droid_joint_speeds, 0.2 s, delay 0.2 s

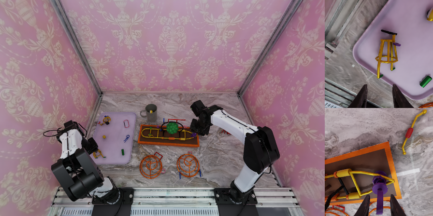R joints 28 100 76 -56 -1 47, 317 -141 106, 14 8 -99, -34 -93 -13, 30. L joints 38 82 56 -62 1 -4, 191 446 98, 4 1 -100, 66 -75 2, 37. Camera -120 58 882, 63 0 -78, 0 -100 0

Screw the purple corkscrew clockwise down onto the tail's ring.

[0.00, 0.00, 0.00, 0.00, 0.00, 0.00, 0.69, 0.00, 0.00, 0.00, 0.00, 0.00, 0.00, 0.60]
